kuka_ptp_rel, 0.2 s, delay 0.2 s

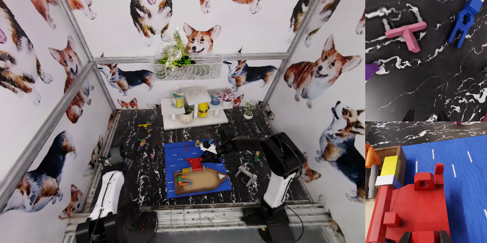R joints 21 106 54 -15 -56 -55, 275 -39 68, -12 85 -51, 99 7 -13, 24. L joints 13 57 32 -35 -10 -53, 230 384 92, 44 27 -85, 86 -41 31, 22. Camera -145 74 863, 66 -1 -75, -3 -100 -2

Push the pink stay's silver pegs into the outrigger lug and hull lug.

R: GRIP(0.0)
L: PTP_REL {A1 0.19, A2 1.31, A3 -0.58, A4 1.97, A5 -1.01, A6 -3.03}
L: GRIP(21.3)
